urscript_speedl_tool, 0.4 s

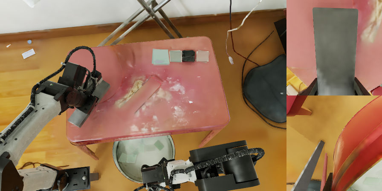R 89 951 -9, 2 100 -1, -75 2 66, 4. L -216 774 251, 12 97 22, 85 1 -53, 52. Camera 856, -1 94 33, 100 1 0

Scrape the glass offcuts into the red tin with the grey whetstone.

speedl(in_tool([0.000, 0.000, 0.000, 0.00, 0.00, 0.00]), a=5) # right
rq_move(255) # right
speedl(in_tool([0.000, -0.003, 0.001, 0.01, -0.01, -0.01]), a=5) # left
rq_move(226) # left
